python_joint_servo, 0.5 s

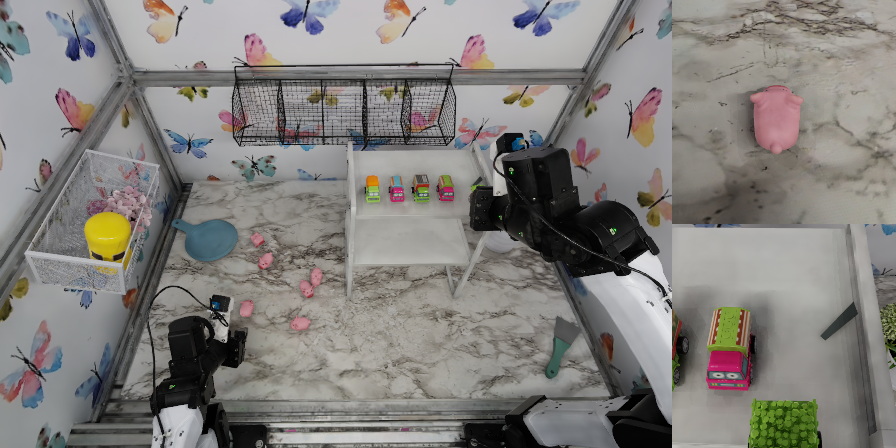R joints 31 75 102 -64 23 17, 316 -199 401, 82 3 -57, 3 -100 -1, 25. L joints 8 30 10 -22 16 12, 218 294 72, 75 -16 -64, -19 -98 2, 50. Camera -126 68 872, 63 -1 -77, -1 -100 1
right.servo_j([0.534, 1.315, 1.779, -1.117, 0.398, 0.288])
right.gripper.move(0.025)
left.servo_j([0.141, 0.516, 0.172, -0.380, 0.277, 0.217])
left.gripper.move(0.050)

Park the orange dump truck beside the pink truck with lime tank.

right.servo_j([0.525, 1.310, 1.768, -1.121, 0.416, 0.282])
right.gripper.move(0.020)
left.servo_j([0.145, 0.506, 0.155, -0.324, 0.263, 0.204])
